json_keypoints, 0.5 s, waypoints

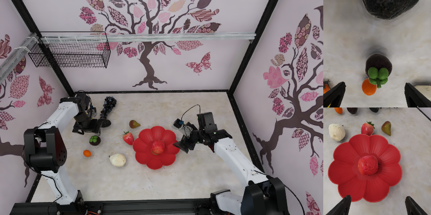R 283 -146 162, 36 65 -67, 89 -45 5, 83. L 359 315 97, 0 0 -100, -8 -100 0, 87. Camera -126 -54 888, 64 -1 -77, -2 -100 0
{"right": {"points": [238.9, -223.7, 243.1, 236.7, -123.2, 159.8, 328.4, -169.3, 165.1]}, "left": {"points": [358.0, 314.8, 216.7, 354.3, 261.3, 96.8, 362.7, 367.9, 96.7]}}

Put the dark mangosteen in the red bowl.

{"right": {"points": [177.4, -339.9, 310.0, 196.6, -222.7, 251.1, 285.5, -291.9, 250.2]}, "left": {"points": [355.5, 314.7, 216.5, 350.0, 261.9, 96.5, 358.1, 367.9, 96.6]}}
